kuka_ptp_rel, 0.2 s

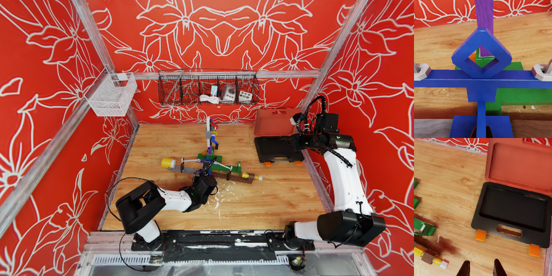R joints -9 79 88 -60 -18 -20, 352 -315 291, 66 19 -73, 28 -96 0, 20. L joints -54 91 30 28 -44 -18, 305 76 87, 91 -9 -40, -13 -99 -9, 6. Camera -138 59 881, 65 1 -76, 0 -100 -1

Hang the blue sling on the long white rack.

R: GRIP(20.3)
L: PTP_REL {A1 -0.04, A2 0.01, A3 0.12, A4 -0.96, A5 -0.05, A6 -0.14}
L: GRIP(0.0)
